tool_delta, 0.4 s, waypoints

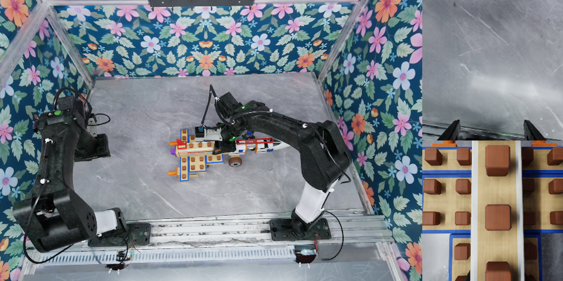R 20 765 425, -45 89 -3, -5 1 100, 32. L -366 705 361, -4 99 14, 98 1 20, 56. Camera 877, 1 86 51, 100 -1 0

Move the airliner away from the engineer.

R504501499499506498468 L500500500500500500501
